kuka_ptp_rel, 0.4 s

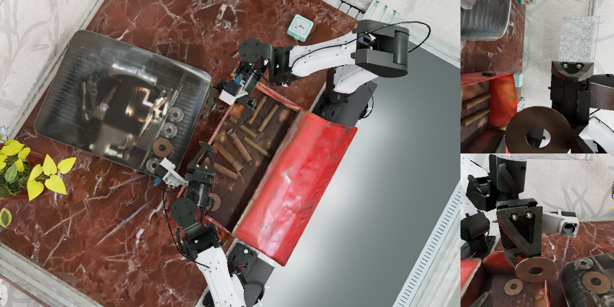R joints 25 78 30 38 -63 -7, 226 -33 218, 2 100 -7, 100 -3 -3, 74. L joints -32 64 21 30 38 -83, 219 44 191, 32 -93 -18, 8 -16 98, 51. Camera 102 123 1292, 6 -10 -99, -86 -51 0

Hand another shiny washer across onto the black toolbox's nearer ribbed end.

R: PTP_REL {A1 0.86, A2 0.86, A3 -0.99, A4 4.35, A5 0.94, A6 2.28}
R: GRIP(73.5)
L: PTP_REL {A1 -1.95, A2 3.79, A3 -0.25, A4 8.08, A5 -1.63, A6 -3.13}
L: GRIP(39.7)
